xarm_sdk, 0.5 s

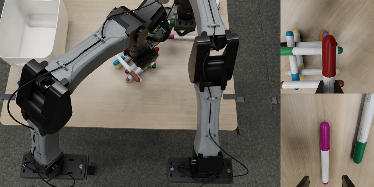R 473 -175 62, -1 1 -100, 100 -2 -1, 45. L 328 -43 114, 12 -15 -98, -75 -66 0, 13. Camera -26 -45 855, 31 1 -95, 3 -100 0
right.set_servo_cartesian([473.4, -174.8, 62.4, -179.5, -0.5, 88.8])
right.set_gripper_position(414)
left.set_servo_cartesian([327.5, -43.2, 113.7, 179.8, -11.1, -48.5])
left.set_gripper_position(124)

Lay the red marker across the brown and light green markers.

right.set_servo_cartesian([472.2, -176.9, 63.1, -179.9, -0.3, 89.0])
right.set_gripper_position(421)
left.set_servo_cartesian([328.6, -42.2, 114.0, 179.8, -11.0, -48.3])
left.set_gripper_position(79)
